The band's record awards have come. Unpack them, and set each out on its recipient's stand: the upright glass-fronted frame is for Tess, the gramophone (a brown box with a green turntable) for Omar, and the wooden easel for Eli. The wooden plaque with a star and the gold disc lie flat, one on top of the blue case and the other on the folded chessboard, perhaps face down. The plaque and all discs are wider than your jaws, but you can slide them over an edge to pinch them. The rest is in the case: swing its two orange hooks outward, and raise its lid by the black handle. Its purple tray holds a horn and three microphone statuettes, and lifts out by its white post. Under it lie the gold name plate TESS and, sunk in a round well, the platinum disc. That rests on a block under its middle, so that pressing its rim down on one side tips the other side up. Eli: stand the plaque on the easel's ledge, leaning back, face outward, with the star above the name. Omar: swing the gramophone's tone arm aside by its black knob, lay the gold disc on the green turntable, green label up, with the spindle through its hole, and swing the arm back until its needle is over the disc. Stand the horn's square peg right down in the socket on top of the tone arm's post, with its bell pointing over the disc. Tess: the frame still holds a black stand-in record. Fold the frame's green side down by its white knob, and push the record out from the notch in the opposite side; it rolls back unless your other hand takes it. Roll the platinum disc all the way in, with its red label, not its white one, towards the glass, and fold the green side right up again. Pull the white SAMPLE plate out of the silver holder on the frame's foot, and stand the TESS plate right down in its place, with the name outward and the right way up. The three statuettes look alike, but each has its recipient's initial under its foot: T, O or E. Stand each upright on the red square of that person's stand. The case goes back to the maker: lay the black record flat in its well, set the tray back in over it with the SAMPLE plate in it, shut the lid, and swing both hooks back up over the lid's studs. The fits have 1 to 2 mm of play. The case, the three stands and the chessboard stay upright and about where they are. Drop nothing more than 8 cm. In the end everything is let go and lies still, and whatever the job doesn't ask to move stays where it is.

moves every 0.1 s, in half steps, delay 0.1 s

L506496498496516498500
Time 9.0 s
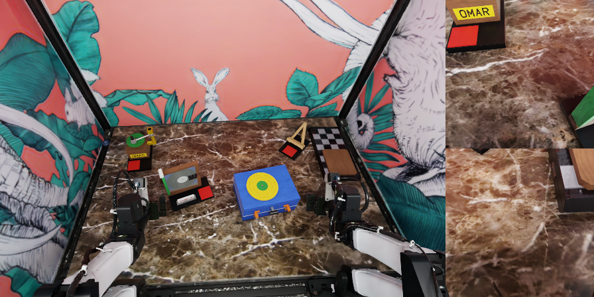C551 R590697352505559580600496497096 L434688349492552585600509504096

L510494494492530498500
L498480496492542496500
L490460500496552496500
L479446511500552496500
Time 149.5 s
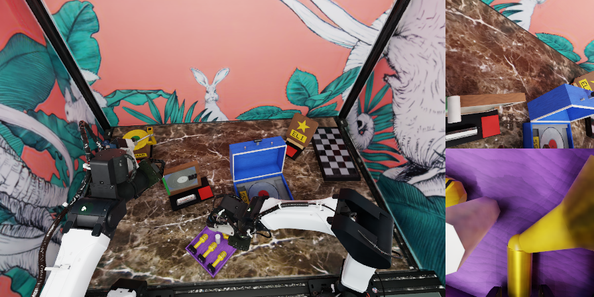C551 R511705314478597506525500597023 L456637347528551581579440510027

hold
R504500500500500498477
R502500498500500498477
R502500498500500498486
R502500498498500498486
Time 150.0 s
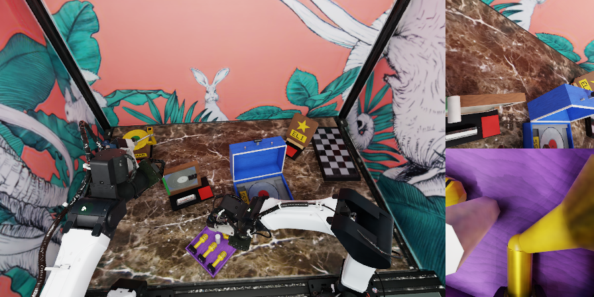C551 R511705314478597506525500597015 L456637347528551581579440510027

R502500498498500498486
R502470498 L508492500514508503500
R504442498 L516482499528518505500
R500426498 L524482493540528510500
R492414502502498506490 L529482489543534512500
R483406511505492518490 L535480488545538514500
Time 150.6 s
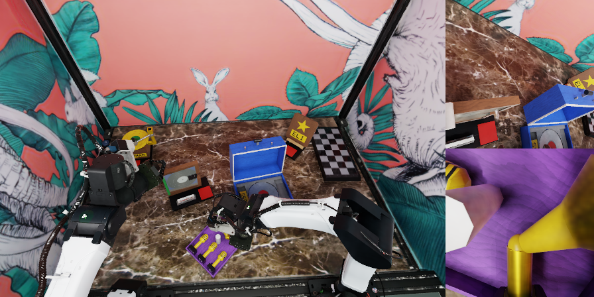C551 R513702313482598503525501597015 L457636346532543584581441499027

R479402519507486526490 L537478486545538516500
R473394529510476539490 L537480482547540516500
R466384535510470546490 L537480480549540516500
R466378537512466553490 L535482478549540516509
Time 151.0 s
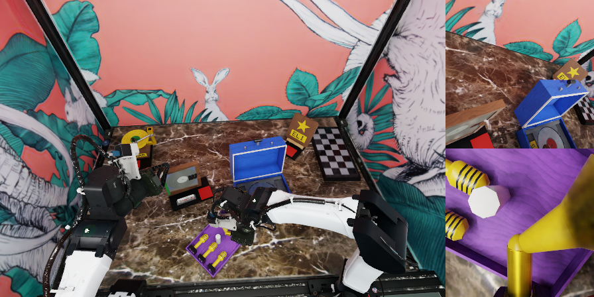C551 R513693315476597503518501598015 L460635344543528586582448476027

R462374532512462555490 L537480476549540516509
R465374526512460553490 L537480474549542518505
R467374525512458553490 L537480472551542518500
R471374521510458552490 L537482472551542518500
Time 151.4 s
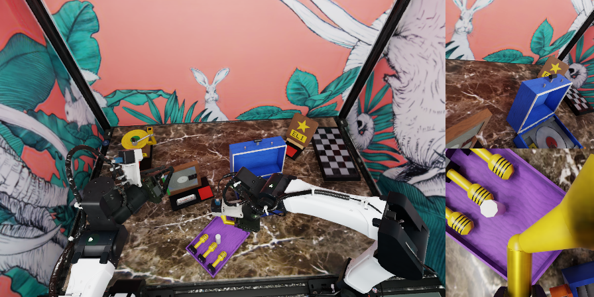C551 R511681321458591501504501600015 L463634342555514582579461454035

R475374517510458550490 L537486472549540518500
R475376515508458550490 L537486470549540518500
R475378513508458550490 L536486468551540518500
R477380513508458552490 L534488467551538518500
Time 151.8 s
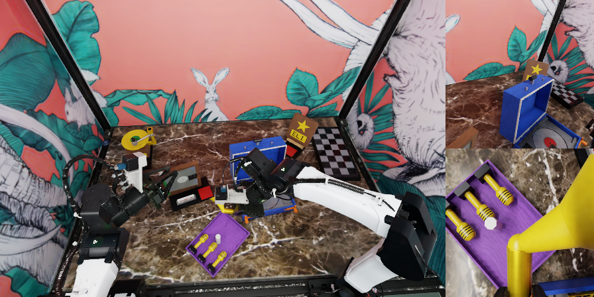C551 R510670326443582494487498599015 L467632339568501574572478434035

R477382511508458552490 L534492467549538518500
R480384509506458550490 L536490466551538518500
R480386509506456550490 L534490463551538518500
R484388507504458550490 L536492462551538516500
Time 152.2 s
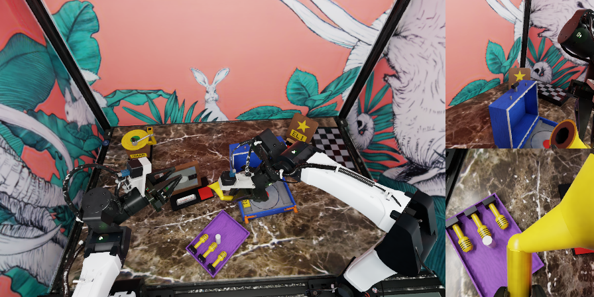C551 R507657330430570487472491596015 L471631337579492561561498421035

R488386505504458550490 L538494460551540516500
R488386505504458550490 L540492460551538518500
R488384509504460550490 L542488460555538519500
R492410498502470538490 L532488463543528514500
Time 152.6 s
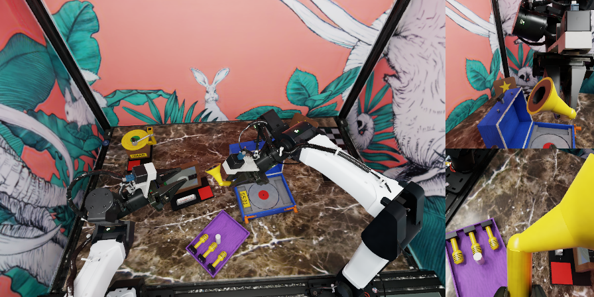C551 R505644336421556476459482589015 L475631335589487545546519413035

R494432500503478532490 L537492474541528514500
R492446502505482526490 L543492480541532514500
R492452506503488522490 L552494490537532514500
R494458504503492518490 L548496496530526509500
